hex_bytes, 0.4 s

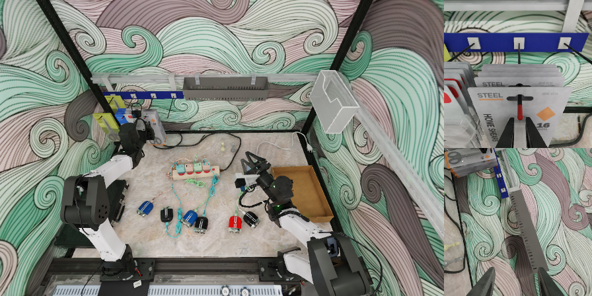R 89 605 450, -58 -18 80, 29 -96 0, 46. L -366 624 673, -1 16 99, 100 1 1, 12. Camera 883, -1 77 64, 100 1 0

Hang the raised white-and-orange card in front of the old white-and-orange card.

80080080080080080085D8048038198067F6806EF7
